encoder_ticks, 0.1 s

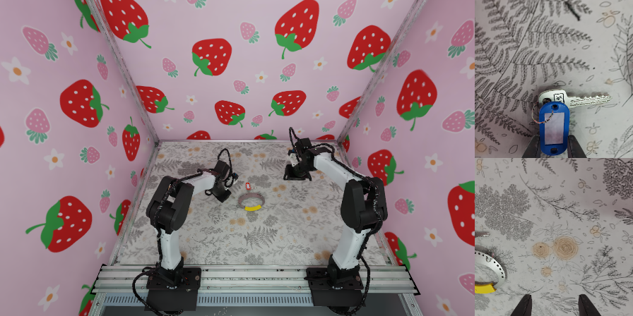R joints 12 109 86 -52 -12 7, 401 -184 106, 19 25 -95, 14 -96 -23, 37. L joints -24 111 68 -33 5 21, 353 133 15, 17 -17 -97, -71 -71 0, 21. Camera -112 61 888, 63 0 -77, 0 -100 0
2190,3290,3028,1457,1912,2127,37,1776,3315,2823,1670,2102,2285,21

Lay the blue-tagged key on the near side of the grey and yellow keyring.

2190,3299,3033,1455,1912,2131,38,1774,3286,2880,1583,2104,2288,0
